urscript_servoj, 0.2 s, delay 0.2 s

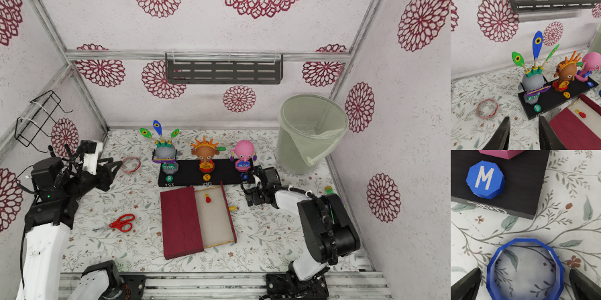R joints 15 93 41 -9 -1 1, 341 -212 22, 49 13 -86, 26 -96 0, 95. L joints 15 51 52 -27 35 15, 298 286 306, 87 -37 -34, -39 -92 1, 30. Camera -134 -58 887, 64 -1 -77, -1 -100 1
servoj([0.2594, 1.6247, 0.7100, -0.1503, -0.0132, 0.0089]) # right
rq_move(1) # right
servoj([0.2696, 0.8816, 0.9114, -0.4684, 0.6174, 0.2542]) # left
rq_move(175) # left

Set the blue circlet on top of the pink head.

servoj([0.2646, 1.6252, 0.6923, -0.1422, -0.0054, 0.0101]) # right
rq_move(72) # right
rq_move(174) # left
